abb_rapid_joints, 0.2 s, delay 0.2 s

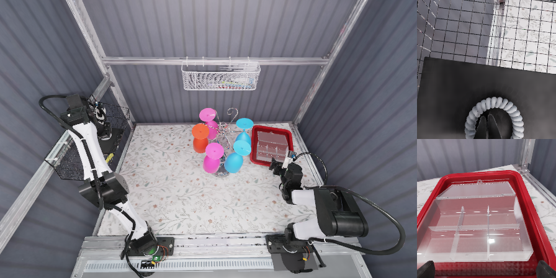R joints -3 83 17 48 8 6, 368 -350 92, 92 -20 -33, -23 -97 -6, 92. L joints 29 111 134 -80 2 24, 396 520 305, 49 25 -84, 13 -97 -21, 0. Camera -126 54 878, 64 -1 -77, -2 -100 0
T_ROB_R: MoveAbsJ [-3.2,83.4,16.5,47.8,8.1,5.9], vmax, fine, tool0;
T_ROB_R: g_MoveTo 91.8;
T_ROB_L: MoveAbsJ [29.2,110.9,133.8,-80.0,1.6,24.4], vmax, fine, tool0;
T_ROB_L: g_MoveTo 0.0;

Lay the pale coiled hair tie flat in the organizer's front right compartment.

T_ROB_L: MoveAbsJ [29.1,111.1,133.5,-81.0,1.8,24.1], vmax, fine, tool0;
